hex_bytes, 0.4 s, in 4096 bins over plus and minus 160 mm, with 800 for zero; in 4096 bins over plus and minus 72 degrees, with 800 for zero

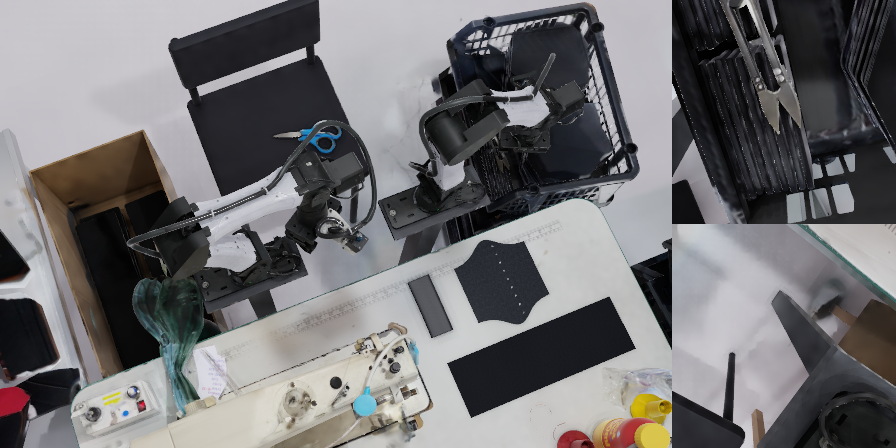R -38 1581 449, 5 97 -22, -54 -15 -83, 60. L 393 1690 682, 2 100 7, 100 -2 -2, 52. Camera 2189, 0 96 29, 100 0 0

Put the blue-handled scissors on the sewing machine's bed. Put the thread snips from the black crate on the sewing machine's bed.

4B13D2A2C7FE7CF7345928FF7EAAAA82B80E6E06DF
